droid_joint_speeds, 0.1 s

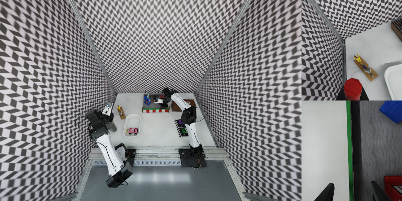R joints 23 135 130 -73 -25 -64, 433 -39 122, -1 46 -89, 100 0 -1, 48. L joints 35 46 62 -45 27 40, 249 391 327, 89 9 -44, -10 -92 -38, 14. Camera -112 59 896, 63 1 -77, 0 -100 -1

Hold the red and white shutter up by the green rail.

[0.00, -0.03, -0.17, 0.15, 0.00, 0.00, 0.56, -0.17, -0.05, 0.16, -0.11, -0.03, 0.10, 1.00]
